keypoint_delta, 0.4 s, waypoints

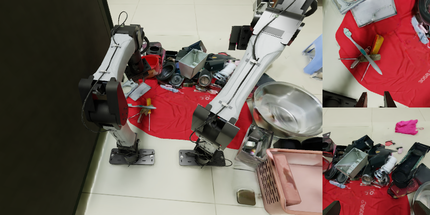R 278 313 507, 8 56 83, 100 0 -9, 92. L -103 511 523, 5 98 17, 88 -12 46, 23. Camera 730, -2 81 59, 100 2 0

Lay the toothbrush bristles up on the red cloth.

R497493492485481504486484518 L487555520502506460524499444
